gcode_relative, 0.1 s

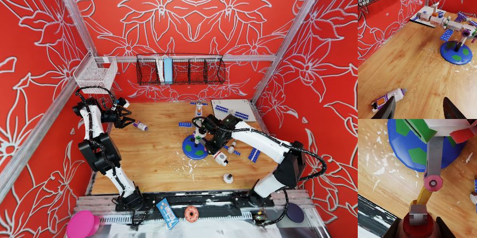R 217 -98 152, 4 9 -100, 61 -79 -5, 46. L 372 338 263, 42 -76 -50, -88 -47 -2, 61. Camera -148 96 863, 64 -2 -77, -3 -100 1

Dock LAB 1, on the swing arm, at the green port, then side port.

T1 G91 G1 X1.3 Y-1.2 Z0.0 A0.0 B-0.1 C0.9 S0.0
T2 G91 G1 X0.0 Y0.0 Z0.0 A0.0 B0.0 C0.0 S61.6
